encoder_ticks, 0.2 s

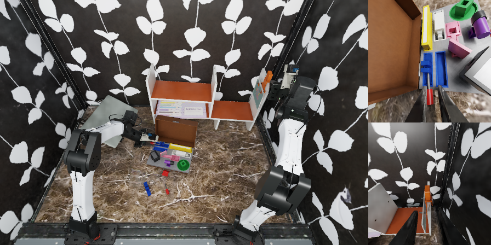R joints -24 95 98 -13 -20 -3, 492 -457 410, 98 -7 -16, -7 -100 -1, 39. L joints -13 125 89 -37 41 89, 427 97 39, 6 -69 -72, -94 20 -27, 23. Camera -131 -64 882, 65 -1 -76, 0 -100 2
1776,3128,3162,1901,1820,2016,39,1904,3472,3056,1626,2512,3065,23

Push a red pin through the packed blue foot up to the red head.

1776,3128,3162,1901,1820,2016,40,1911,3473,3061,1632,2484,3066,23
